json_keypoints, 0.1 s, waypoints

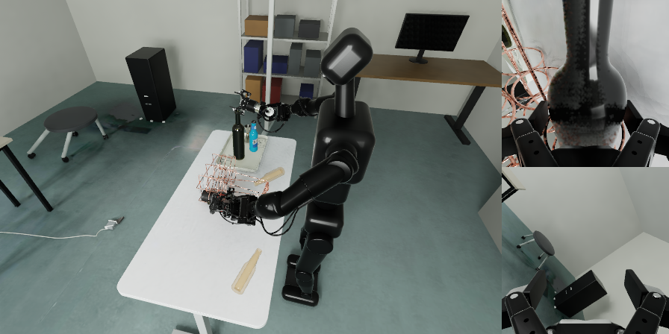R 626 -497 284, 98 -15 13, -19 -54 82, 87. L 464 105 40, 41 -68 -61, 0 67 -75, 80. Camera 101 954 1020, 21 -74 -64, -96 -27 0
{"right": {"points": [508.6, -478.9, 267.9, 636.5, -468.0, 239.4, 616.0, -525.6, 327.7]}, "left": {"points": [415.0, 185.9, 112.9, 464.2, 138.0, 2.5, 464.6, 71.1, 77.3]}}

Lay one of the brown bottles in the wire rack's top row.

{"left": {"points": [416.6, 186.1, 113.7, 464.0, 137.5, 2.8, 465.3, 71.1, 77.6]}}
